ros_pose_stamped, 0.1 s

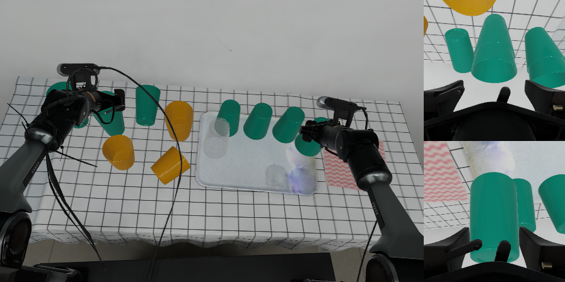R 395 -321 173, 57 -10 -82, 17 99 0, 65. L 443 277 185, 64 5 -77, -10 100 -1, 99. Camera 5 10 838, 45 -5 -89, 4 -100 8
right_pose: {position: {x: 0.3951, y: -0.3209, z: 0.1731}, orientation: {x: 0.079, y: 0.950, z: -0.025, w: 0.301}}
right_gripper: {position: 0.0646}
left_pose: {position: {x: 0.4429, y: 0.2773, z: 0.1855}, orientation: {x: -0.048, y: 0.939, z: 0.012, w: 0.341}}
left_gripper: {position: 0.0990}

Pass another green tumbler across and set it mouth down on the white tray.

right_pose: {position: {x: 0.3951, y: -0.3209, z: 0.1732}, orientation: {x: 0.079, y: 0.950, z: -0.025, w: 0.301}}
right_gripper: {position: 0.0238}
left_pose: {position: {x: 0.4432, y: 0.2776, z: 0.1833}, orientation: {x: -0.047, y: 0.939, z: 0.012, w: 0.342}}
left_gripper: {position: 0.0998}
